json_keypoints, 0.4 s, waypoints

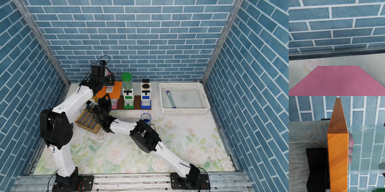R 470 167 163, 100 -8 2, -3 -2 100, 6. L 559 168 238, 85 -5 -52, -6 -100 0, 65. Camera -120 -62 867, 64 -1 -77, -1 -100 0
{"right": {"points": [350.4, 176.2, 159.6, 470.4, 167.3, 149.6, 469.7, 166.8, 175.5]}, "left": {"points": [456.7, 173.7, 300.3, 556.5, 125.6, 237.5, 561.4, 210.8, 237.9]}}

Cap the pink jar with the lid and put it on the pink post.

{"right": {"points": [308.9, 178.7, 162.6, 428.5, 167.7, 153.4, 428.3, 167.7, 173.4]}, "left": {"points": [456.6, 173.8, 300.4, 557.2, 137.7, 237.7, 560.5, 199.6, 237.9]}}
